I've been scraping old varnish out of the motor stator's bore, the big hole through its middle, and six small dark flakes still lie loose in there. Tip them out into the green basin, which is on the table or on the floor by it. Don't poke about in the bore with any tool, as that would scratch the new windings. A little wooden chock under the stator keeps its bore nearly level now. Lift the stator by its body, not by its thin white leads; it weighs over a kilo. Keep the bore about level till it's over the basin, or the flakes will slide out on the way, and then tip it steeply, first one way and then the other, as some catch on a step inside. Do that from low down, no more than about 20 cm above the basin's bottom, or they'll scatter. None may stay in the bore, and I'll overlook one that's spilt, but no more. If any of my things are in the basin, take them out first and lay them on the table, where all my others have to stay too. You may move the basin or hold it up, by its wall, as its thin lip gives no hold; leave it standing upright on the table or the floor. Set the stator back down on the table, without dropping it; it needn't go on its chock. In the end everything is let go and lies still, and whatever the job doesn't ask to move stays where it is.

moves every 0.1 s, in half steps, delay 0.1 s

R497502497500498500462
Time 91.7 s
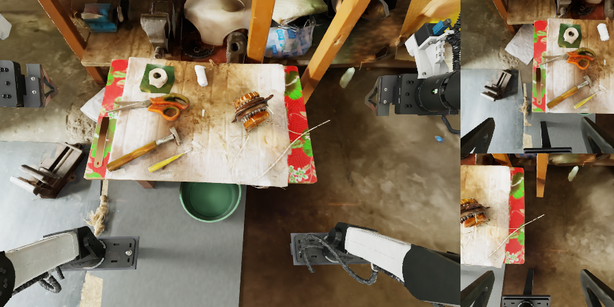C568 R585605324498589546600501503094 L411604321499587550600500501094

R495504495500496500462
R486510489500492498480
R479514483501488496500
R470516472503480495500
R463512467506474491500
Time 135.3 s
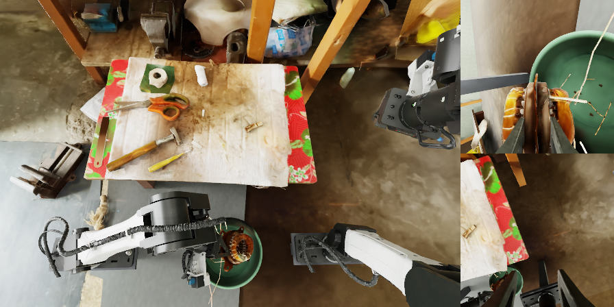C568 R586614317512592537595501468045 L508713251573563474433573487027

L553428512412434492490
L553428510407432493490
L553428510405430492490
L553430510418438489490
L551430512432448484490
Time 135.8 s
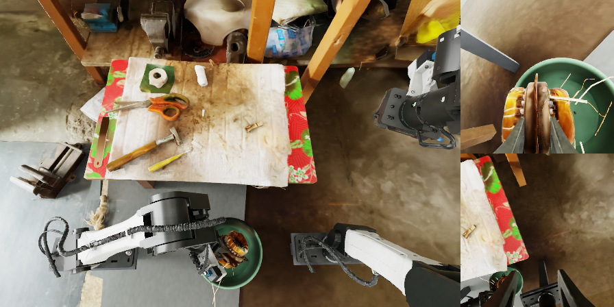C568 R586614317512592537595501468045 L508713251573563474442538428027

L551422512454462479490
L549416511471474475490
L545398511481480475490
L540380512487482478490
L538354511485482486490
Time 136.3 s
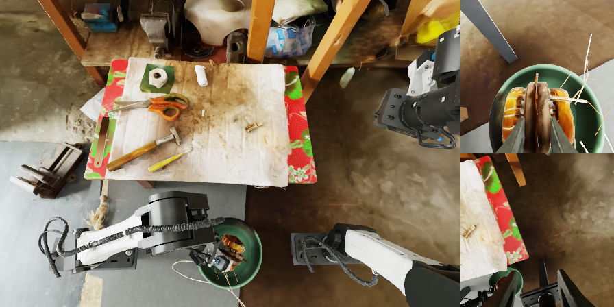C568 R586614317512592537595501468045 L508708251575562475455520413027

L530352511482480498490
L510354509479476511490
L488370505475474527490
L468386507476472540490
L459398507479470546490
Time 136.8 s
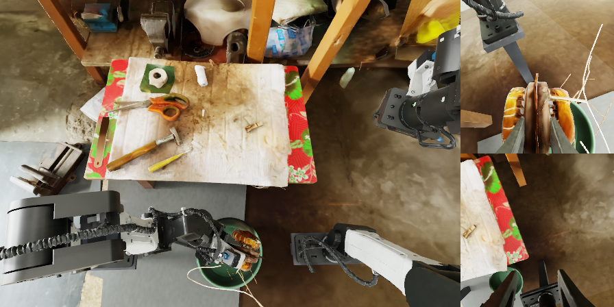C568 R586614317512592537595501468045 L513676253580556479465516408027

L464400514483470545490
L470390522491470539490
L476382531495474530490
L479376538499476522490
L477382546498480518490
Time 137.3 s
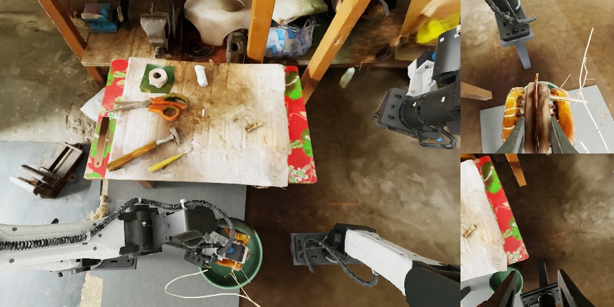C568 R586614317512592537595501468045 L508661255569570484473505404027

L475388554499480514490
L471396561499482512490
L470400557500488510490
L471398553500494508490
L473394547499498506490
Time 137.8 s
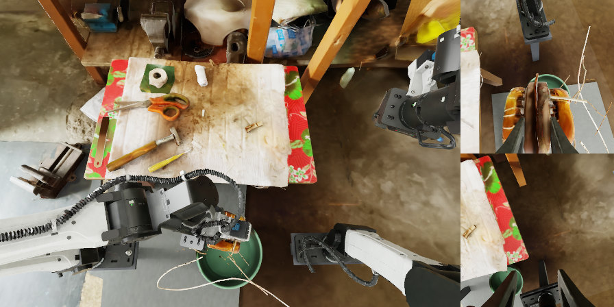C568 R586614317512592537595501468045 L505648265563577491482503402027

L474396541495500505490
L473402537492500506490
L475416537492500508490
L475428537491498510490
L480438541491496510490
